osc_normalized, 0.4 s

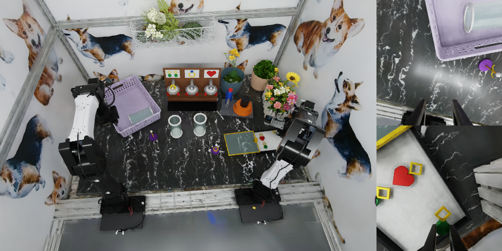R 287 -473 62, 25 11 -96, 85 -50 16, 16. L 318 336 192, 8 1 -100, 33 -94 2, 32. Camera -197 1 977, 52 -1 -85, -6 -100 -2

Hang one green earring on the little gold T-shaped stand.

[-0.003, 0.003, -0.007, -0.001, -0.004, -0.007, 1.00, -0.003, 0.002, 0.005, 0.005, -0.003, -0.003, 0.31]
